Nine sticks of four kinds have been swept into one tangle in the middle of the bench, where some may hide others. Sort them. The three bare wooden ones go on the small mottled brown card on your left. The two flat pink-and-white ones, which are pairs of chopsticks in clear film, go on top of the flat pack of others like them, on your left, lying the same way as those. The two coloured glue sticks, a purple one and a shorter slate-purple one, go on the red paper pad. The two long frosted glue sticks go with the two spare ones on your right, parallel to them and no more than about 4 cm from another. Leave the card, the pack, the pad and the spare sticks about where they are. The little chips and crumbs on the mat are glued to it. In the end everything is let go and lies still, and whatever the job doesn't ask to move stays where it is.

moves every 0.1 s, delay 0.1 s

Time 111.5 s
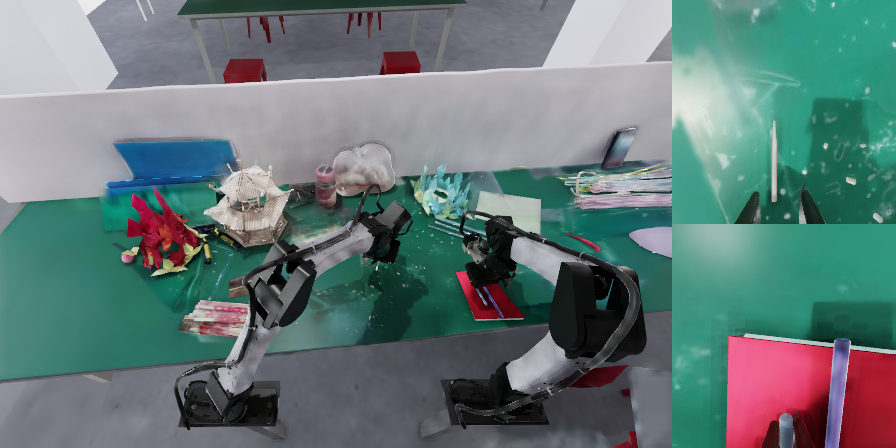C551 R593705353498599516597498523006 L527695373521591537592494461020

R498504497 L493528492496500506500
R499502499 L493527493496500506500
L493528492496500507500
L493528492496500506500
L493527493496500506500
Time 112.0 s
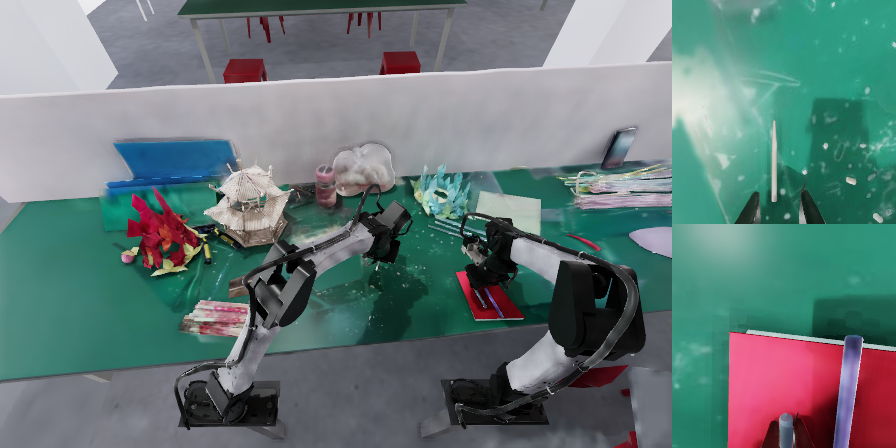C551 R592706352496599514597500523006 L527695373521591537592494461020

L492528492496500507500
L493528492496500506500
L493527492496500506500
L493527492496500506500
L493528492496500506500
L491530490496499507500
L488533488496499507500
L487547487496499506500
L487556486497499506500
L487554487496500506500
L488550488496500507500
L488545488496500507500
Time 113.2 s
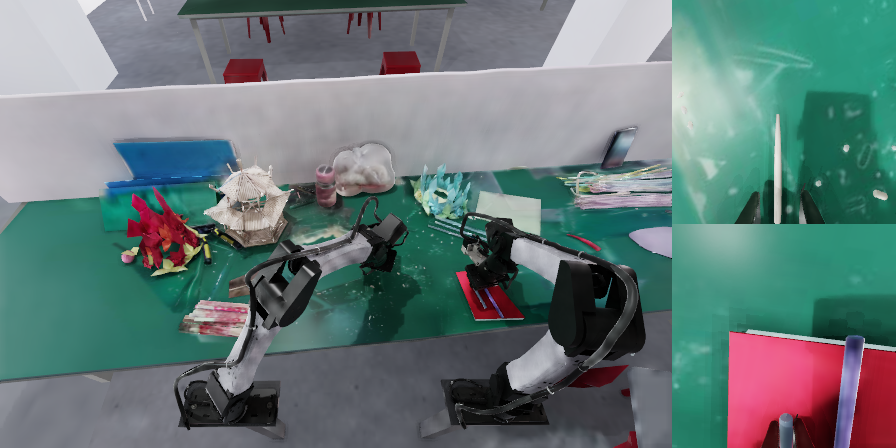C551 R592706352496599514597500523006 L526705372521591537592494461020

L486546486496499507500
L484546484495499507500
L482546482495500508500
R500500500500500500514 L480546480493500509495
R500500500500500500513 L479546479492500510495
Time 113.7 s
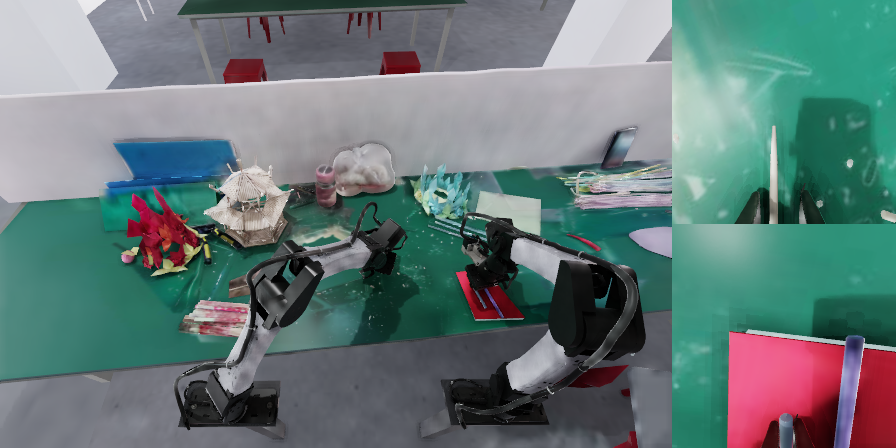C551 R592706352496599514597501523009 L527708373524588541592493461019

R501500500500500499508 L480546479491500510492
R505500501500500497500 L481546479490500510493
R505500501500500497500 L482546478490500510494
R505500501500500497500 L483545478490501509495
R505500501500500497500 L483545478490501509495
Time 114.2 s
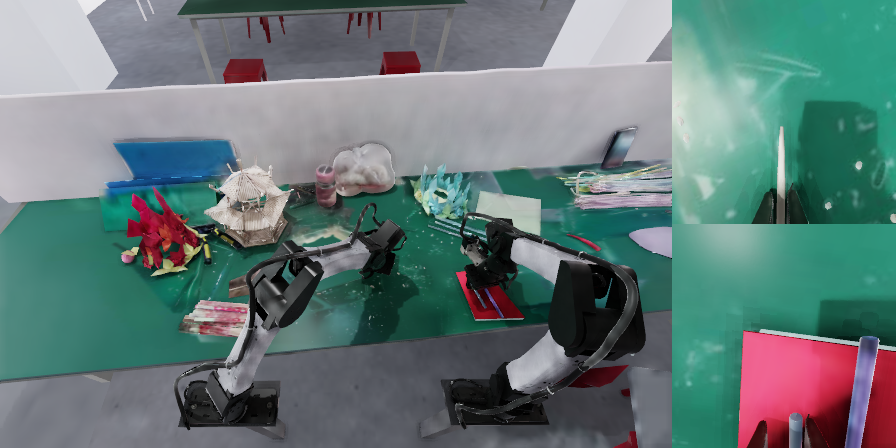C551 R591706352493599514597504523018 L526708373522588543592495462005

R505500501500500497500 L483545478490501509500
R505500501500500497500 L483545477489501509500
R505500501500500497500 L483545477489501509500
R505496503500500497500 L486538480490501509506
R505492505500500497500 L489532483490501509500
R505480507500500497500 L493510487490501508500
R506468509501500497500 L497490491491501507500
R506458514503500496500 L501472495494501504500
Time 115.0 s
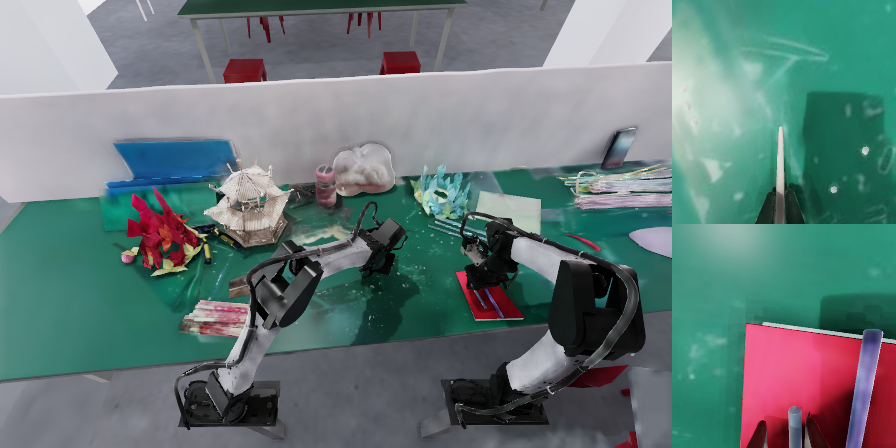C551 R591705350493599511597505523019 L524707371517591537592498462004

R506453515506500496500 L504459500
R506457514507500496500 L502468499
R506462513507500496500 L501477499
R506471512507500496500 L500489498
R505477510506500496500 L500495498
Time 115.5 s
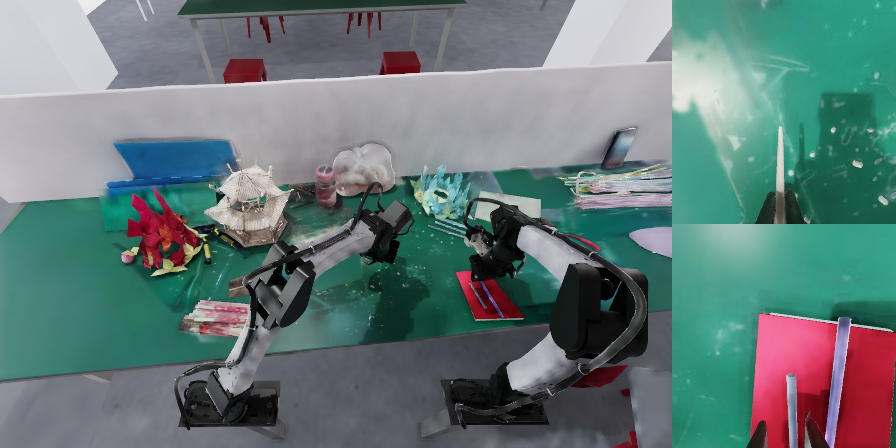C551 R591696352493599510597505523019 L525694371516593534592498462004

R505480508506500496500 L499499497
R505480509506500496500 L499500497
R505480508506500496500 L499501497
R505480508505500497500 L499501497
R505480508505500497500 L499500497
R505480509506500496500 L499500497
R505481509506500496500 L499500498
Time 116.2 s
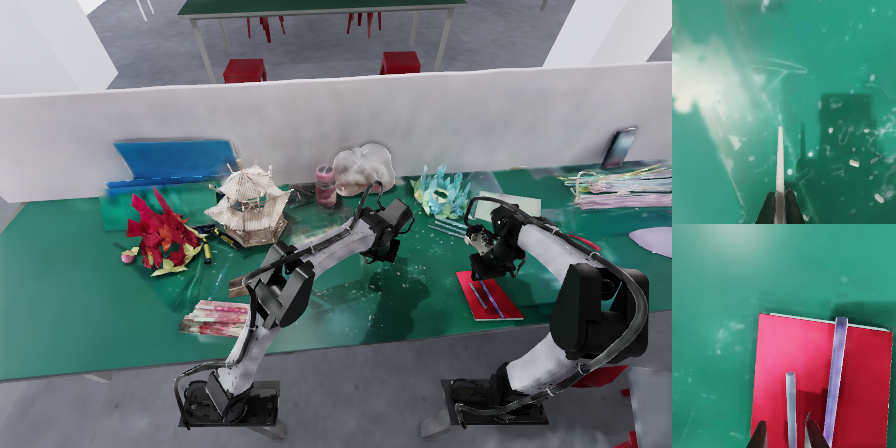C551 R591695352493599510597505524019 L525692371516592534592498462004

R505481508506501497500 L499500497
R505481508505501497500 L499500497
R505481507505500497500 L499501497
R505481508505500497500 L499501497
R505481508506500497500 L499501497
R505481509506501497500 L499501497
R504481508505501497500 L499501497
R504481507505501497500 L499501498
R504481508506501497500
R504481509506500497500
R504481508505500497500
R504481507505500497500
R505481508505501496500
R504481509506501497500
R504481509506501497500
R504481508505500497500
R504481507505500497500 L494500498500501500500
R504481508505500497500 L488500498500503500500
R504481509506501497500 L473500495500507501500
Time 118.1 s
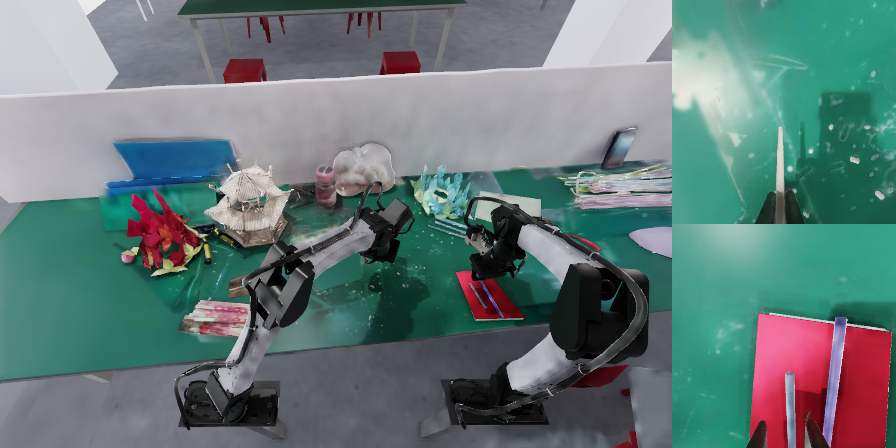C551 R591695352493599510597505524019 L525692371516593533592498461004

R504481509506501497500 L462500493500510501500
R504481508505501497500 L460500496500510501500
R504481507505500497500 L458501496500511501500
R504481508506500497500 L457504493500514502500
R504481509506500497500 L454507490499515503500
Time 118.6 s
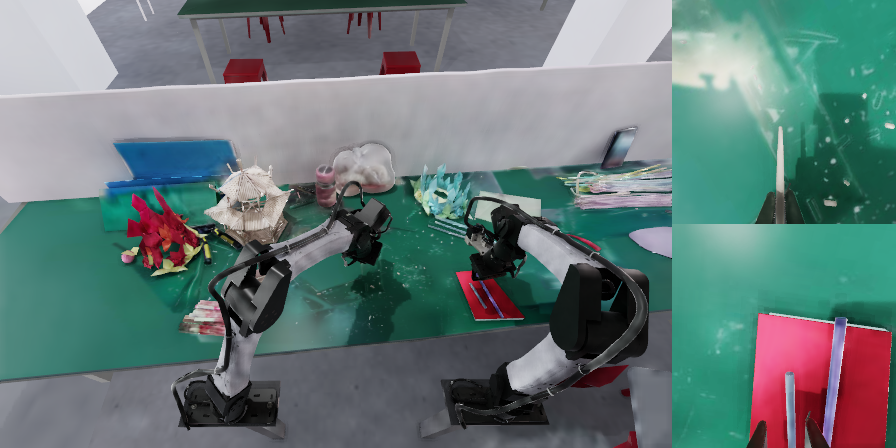C551 R591695352493599510597505524019 L512691368520592533588497453004

R504481508505501497500 L464505493500513502500
R504481507505501497500 L464505493500514501500
R504481508505501497500 L462506491500515501500
R504481508506500497500 L455507490499516502500
R504481509506500497500 L464506492500513501500
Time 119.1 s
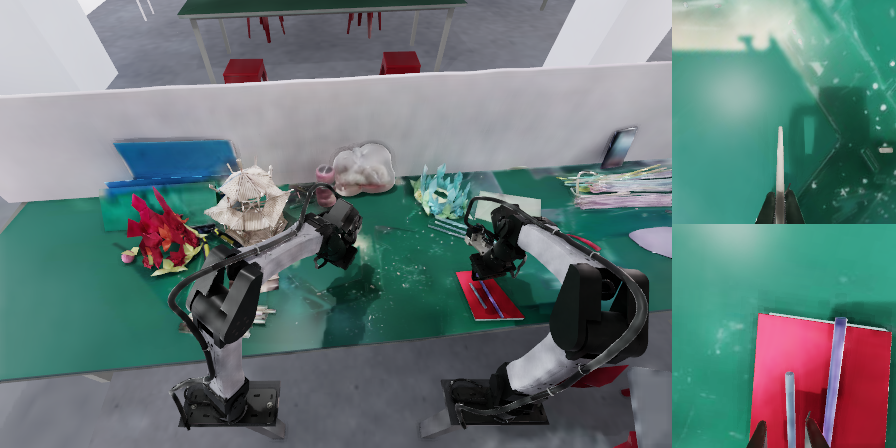C551 R591695352493599510597505524019 L496691366523593529581498441004

R504481508505500497500 L466506492500514501500
R504481507505501497500 L463507490500515501500
R504481508506501496500 L457507489499516501500
R504481509506501497500 L466506490500514500500
R504481508505500497500 L467507489499515500500
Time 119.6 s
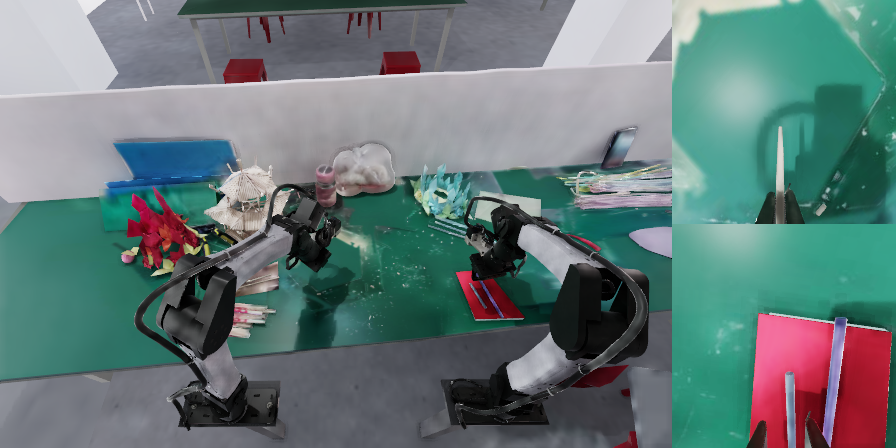C551 R591695352493599510597505524019 L480690364527592527573499431004

R504481507505500497500 L464509486498516500500
R504481508505500497500 L457510485498517501500
R504481508505501497500 L466508487499515500500
R504481509506501497500 L468507487500516500500
R504481509506501497500 L466508485499517500500
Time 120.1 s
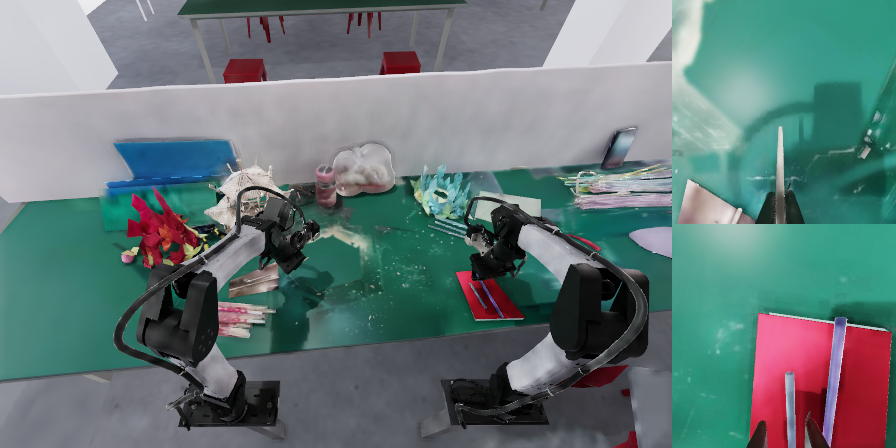C551 R591695352493599510597505524019 L465690362530593523563499422004

R504481508505500497500 L459509484499517500500
R504481507505500497500 L469508487500515499500
R504481509506500497500 L470508487500516499500
R504481509506501497500 L468508485499517499500
R504481508505501497500 L461509486499517499500
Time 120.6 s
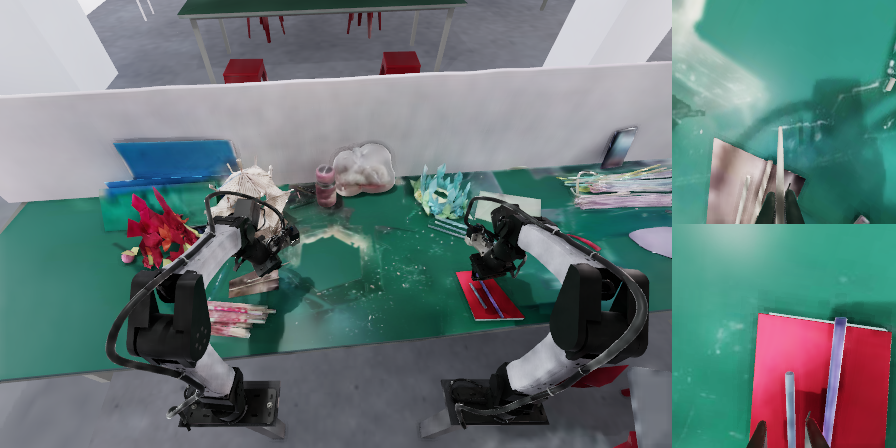C551 R591695352493599510597505524019 L450690359532593518551499414004

R504481507505501497500 L472508490501515498500
R504481508505501497500 L474512493502516498500
R504481509506500497500 L474518492501516497500
R504481509506500497500 L478518493499513498500
R504481508505500497500 L488527493498510498500
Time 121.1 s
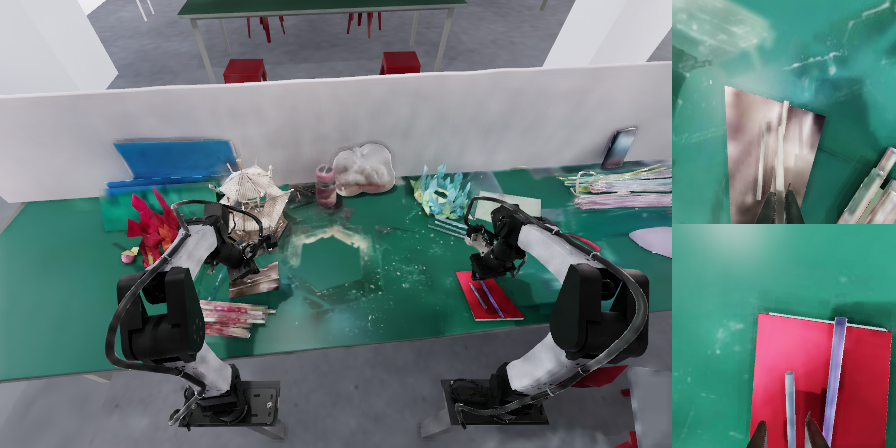C551 R591695352493599510597505524019 L437691357534593516540501408004

R504481508505501497500 L495530494498508497500
R504481509506501497500 L497529494498505497500
R504481509506501497500 L499531490495503497500
R504481508505501497500 L502530490496503497500
R504481507505500497500 L502529490496502497500
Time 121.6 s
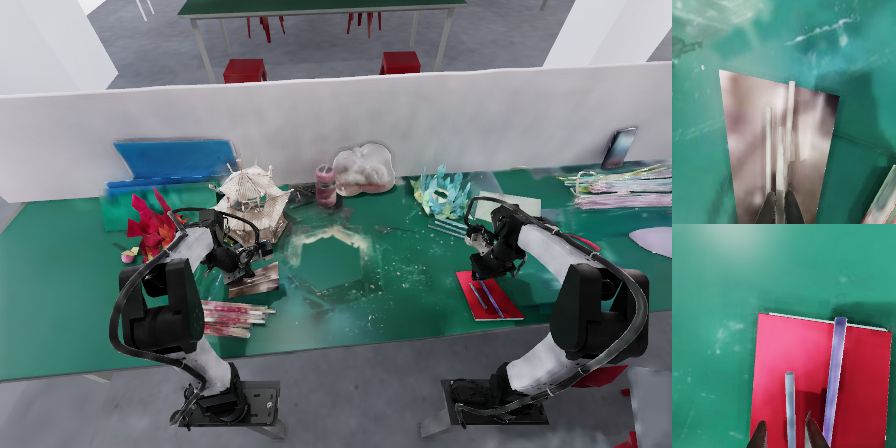C551 R591695352493599510597505524019 L433697357534593515533503406004

R504481508505500497500 L503528489495501496500
R504481509506500497500 L502524489495501496500
R504481509506501497500 L502523490495501496500
R504481508505501497500 L502523490495501497500
R504481507505501497500 L502524490495500497500
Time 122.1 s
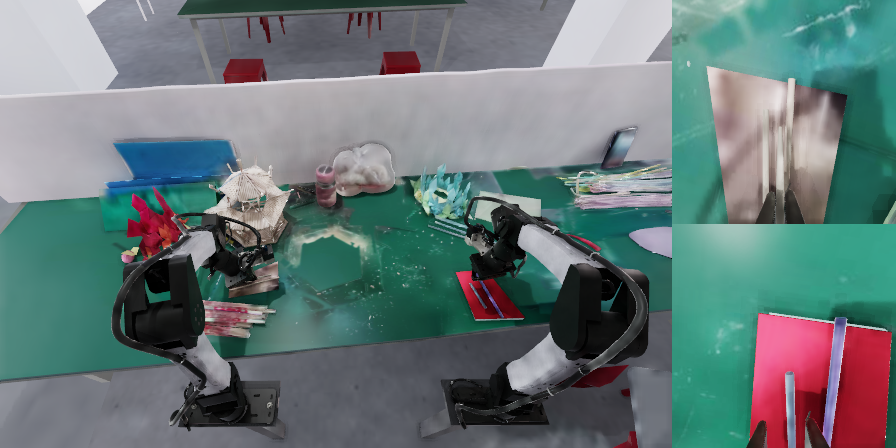C551 R591695352493599510597505524019 L433702357534593515532503405004

R504481508505500497500 L503523489495500497500
R504481509506500497500 L503520488495500497500
R504481509506500497500 L502518488495500497500
R504481508505501497500 L502517489495500497500
R504481508505501497500 L502516489495500497500
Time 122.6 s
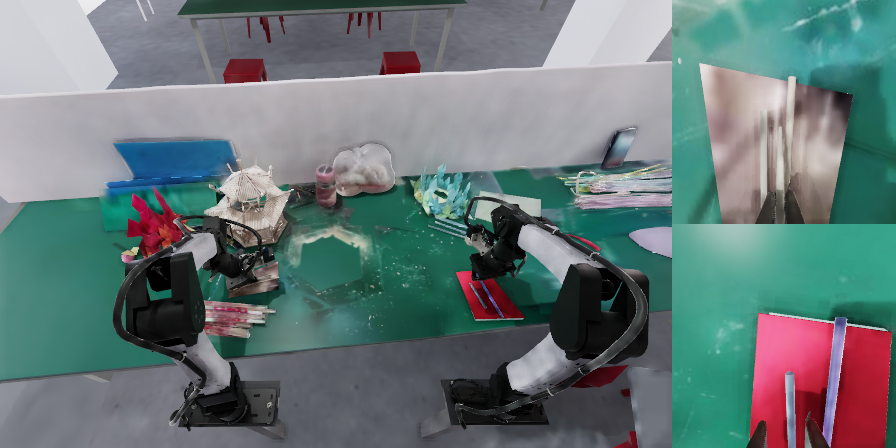C551 R591695352493599510597505524019 L433704357534593515532503405004

R504481509506501497500 L502516489495500497500
R504481509506500497500 L502516489495500497500
R504481508505500497500 L502516490495500497500
R504481507505500497500 L502516489495500497500
R504481508505501497500 L502512491496500497500
R504481509506501497500 L502509493497500498500
R504481509506501497500 L502509493497500498500
R504481508505500497500 L501509493497500498500
R504481508505500497500 L502509493497500498500
R504481509506501497500 L502509493497500498500
R504481509506501497500 L502509493497501498500
R504481508505501497500 L501509493497500498500
R504481507505500497500 L501509493497500498500
R504481508505500497500 L502509493497501498500
R504481509506501497500 L502509493497500498500
R504481509506501497500 L502509493497500498500
R504481508505501497500 L502509493497501498500
R504481508505500497500 L501509493497500498500
R504481508506500497500 L502509493497500498500
R504481509506500497500 L502509493497501498500
R504481508505501497500 L501509493497500498500
R504481507505501497500 L501509493497500498500
R504481508505501497500 L502509493497501498500
R504481509506500497500 L502513493497500498500
R504481509506500497500 L501517493497500498500
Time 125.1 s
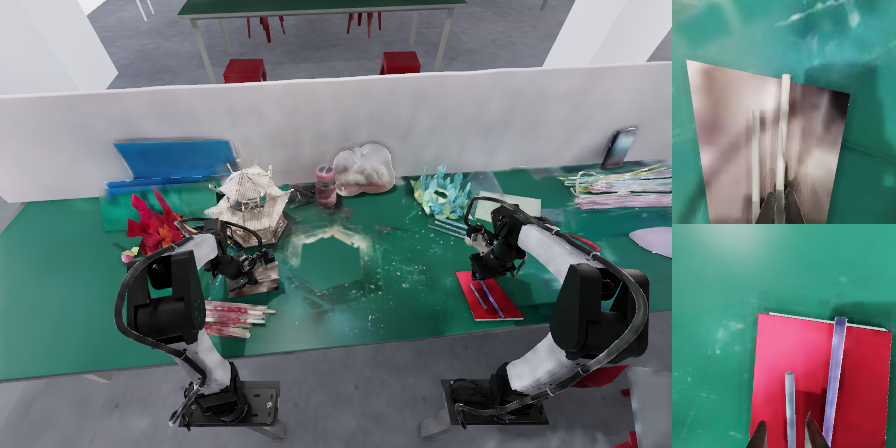C551 R591695352493599510597505524019 L433706356535593513532501405004

R504481508505501497500 L502517492497500498514
R504481508505501497500 L502514491496500498513
R504481509506501497500 L502513489496501498508
R504481509506500497500 L502512490496500498500
R504481508505500497500 L502511490496500498500
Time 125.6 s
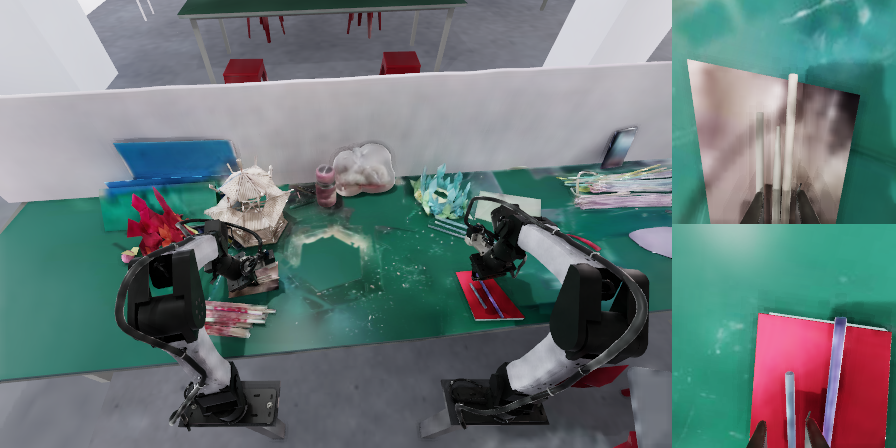C551 R591695352493599510597505524019 L433707357535593514532502405016

R504481507505500497500 L502511491496500498500
R504481508505501497500 L501505494496500498500
R504481509506501497500 L501499496496500498500
R504481509506501497500 L501485499497500498500
R504481508505500497500 L500470506
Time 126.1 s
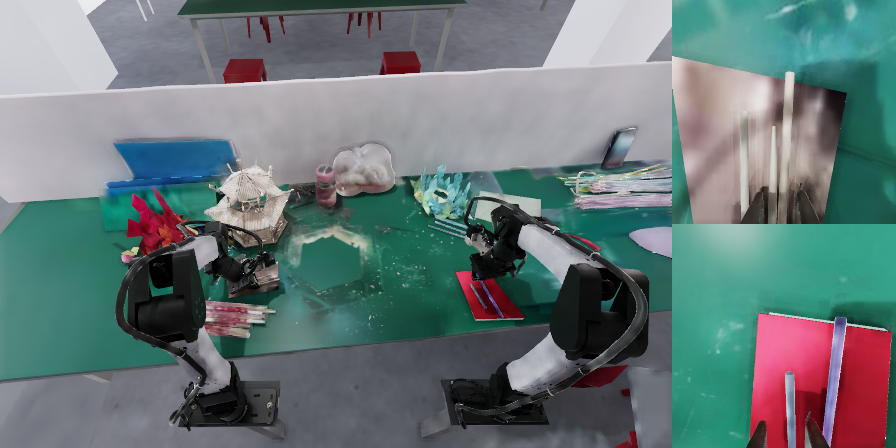C551 R591695352493599510597505524019 L433707355536593510532498405016

R504481508505500497500 L499460510
R504481509506500497500 L499454510504500499500
R504481509506501497500 L500460509505500500500
R504481508505501497500 L500469508506500500500
R504481507505501497500 L500482505504500499500
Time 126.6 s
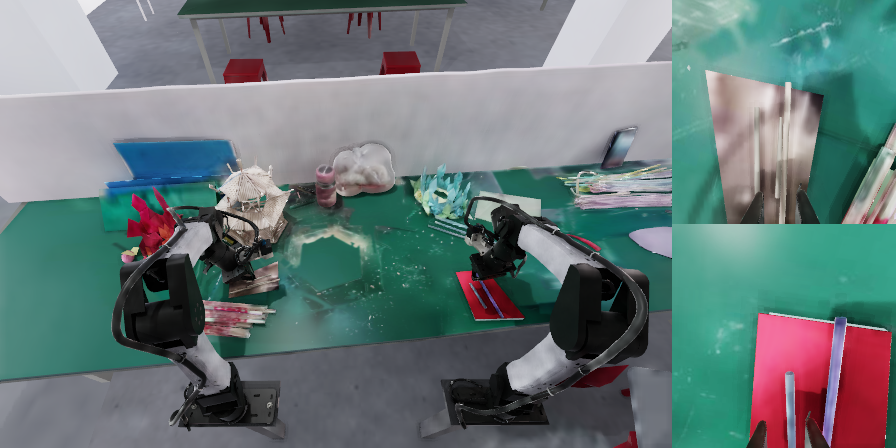C551 R591695352493599510597505524019 L433695356536593508532496405016

R504481508505501497500 L500489504
R504481509506500497500 L500491504
R504481509506500497500 L500492504
R504481508505500497500 L500492504
R504481507505501497500 L501492504
R504481508505501497500 L500493504
R504481509506501497500 L500493504
R504481509506500497500 L500493504
R504481508505500497500 L501493504
R504481508505500497500 L500493504
R504481509506501497500 L500494503
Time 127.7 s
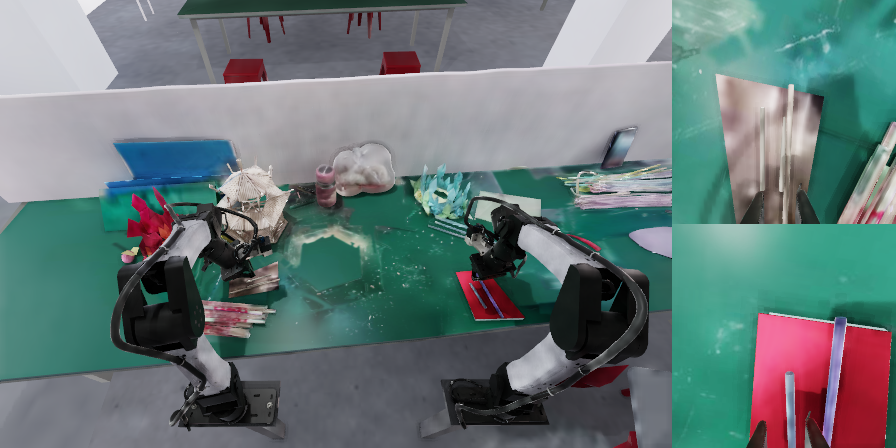C551 R591695352493599510597505524019 L433692356536593510532497405016

R504481509506501497500 L500494502
R504481508505501497500 L500494502
R504481507505501497500 L500494502
R504481508505500497500 L500494503
R504481509506500497500 L500494502
R504481509506500497500 L500495502
R504481508505501497500 L500496502
R504481508505501497500 L500496502
R504481509506501497500 L499496502
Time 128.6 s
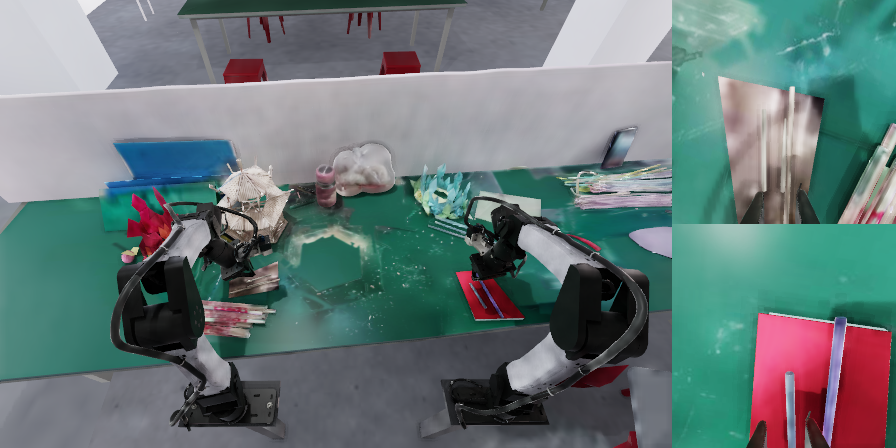C551 R591695352493599510597505524019 L433692357537592510532498405016

R504481509506500497500 L499496502
R504481508505500497500 L499496502
R504481508505500497500 L500496501
R504481508505501497500 L500496501
R504481509506501497500 L500497501
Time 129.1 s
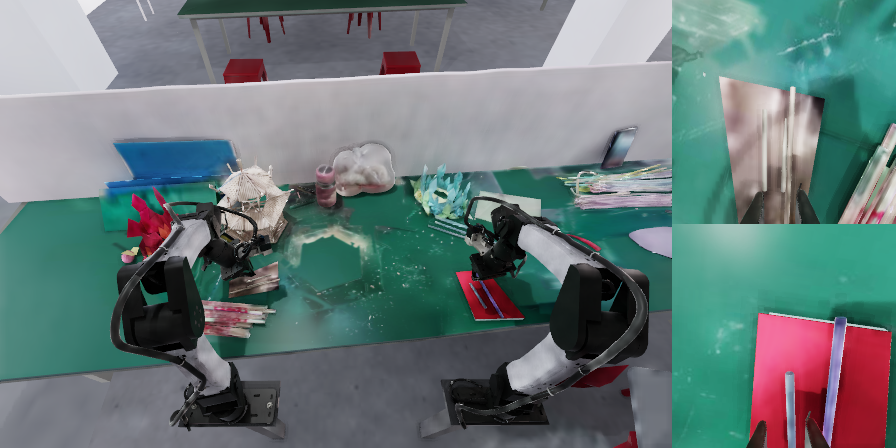C551 R591695352493599510597505524019 L433692357537592510532498405016

R504481509506501497500 L500497501
R504481508505500497500 L499497501
R504481508505500497500 L499497501
R504481509506501497500 L499497501
R504481509506501497500 L500498501
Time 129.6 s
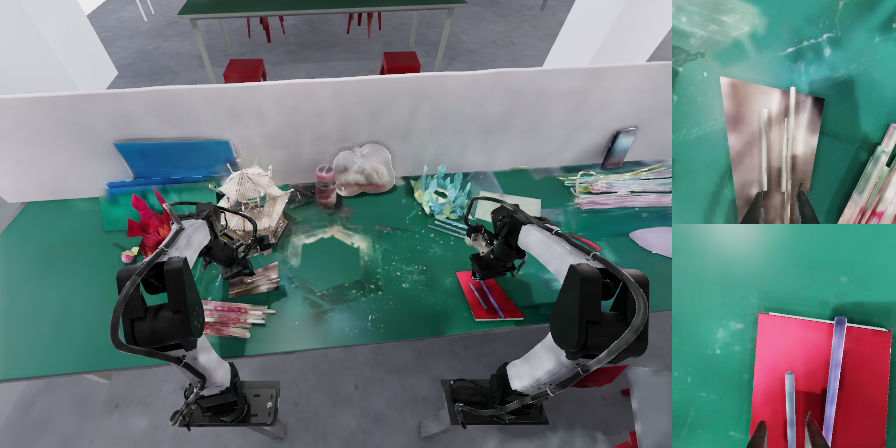C551 R591695352493599510597504524019 L433691357537592510532498405016

R504481508505501497500 L500498501
R504481507505500497500 L500498501
R504481508505500497500 L500498501
R504481509506500497500 L500498501
done
